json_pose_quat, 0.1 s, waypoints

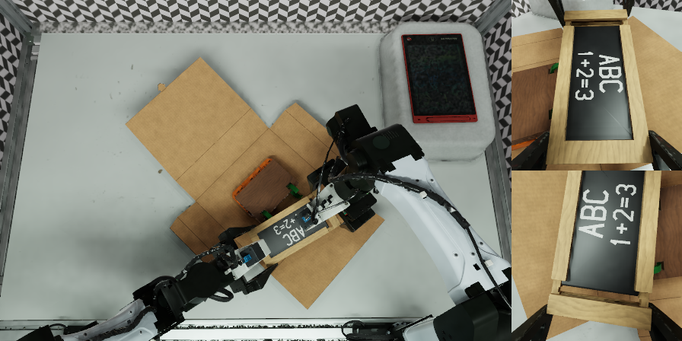R 270 -148 111, -19 19 -96, 81 59 -5, 85. L 190 -11 69, 47 -77 -43, -87 -50 -5, 84. Camera 155 7 851, 25 -1 -97, -1 -100 1
{"right": {"position": [0.270, -0.148, 0.111], "rotation": [0.131, -0.451, -0.882, -0.041], "gripper": 0.085}, "left": {"position": [0.190, -0.011, 0.069], "rotation": [0.247, 0.725, -0.437, 0.472], "gripper": 0.084}}

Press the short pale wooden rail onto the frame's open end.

{"right": {"position": [0.268, -0.142, 0.109], "rotation": [0.133, -0.448, -0.883, -0.034], "gripper": 0.050}, "left": {"position": [0.191, -0.011, 0.070], "rotation": [0.246, 0.729, -0.435, 0.468], "gripper": 0.069}}
